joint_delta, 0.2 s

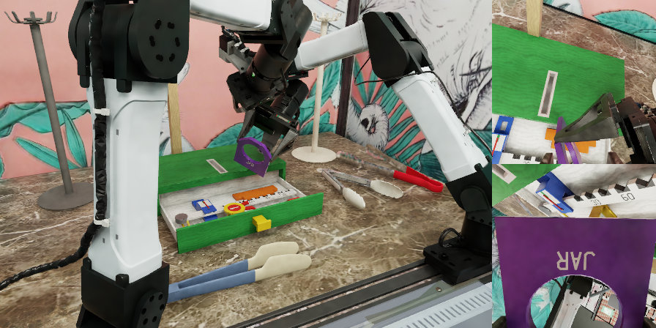R joints 20 130 111 -80 -55 50, 340 -27 144, -38 74 -56, -67 -64 -39, 80. L joints -56 100 92 -45 -39 -60, 340 1 243, 77 -2 -64, 19 -95 26, 36. Camera -320 291 410, 84 -37 -38, -40 -91 0

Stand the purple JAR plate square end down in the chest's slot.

R488497507580435696458 L498515512475478486499
